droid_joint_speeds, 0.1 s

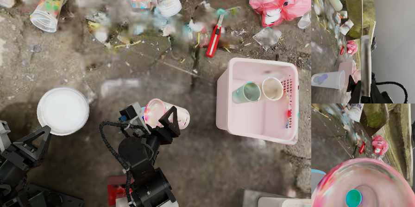R joints 48 93 68 -10 50 -37, 384 2 226, 92 -12 -36, 27 -47 84, 86. L joints 49 28 20 8 64 -90, 236 270 262, 96 -27 0, 1 1 100, 14. Camera 279 99 856, 20 -11 -98, 32 -93 17

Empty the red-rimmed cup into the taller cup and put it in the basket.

[0.00, 0.00, -0.03, 0.05, 0.01, -0.02, 0.11, 0.00, 0.00, 0.00, 0.00, 0.00, 0.00, 0.87]
